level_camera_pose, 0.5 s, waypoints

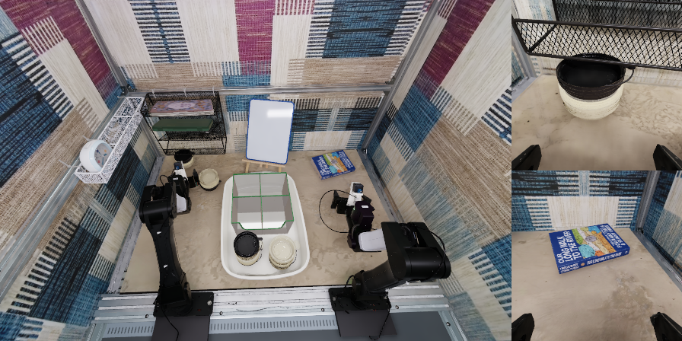R 371 774 515, 14 23 96, 99 -3 -13, 92. L -373 839 696, -18 21 96, 98 0 19, 92. Camera 891, -2 77 64, 100 2 0
R593694379514523596599497487092 L407710424482521596598500519092

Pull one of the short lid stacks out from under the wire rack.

R593693379 L405714427481522596598500519092
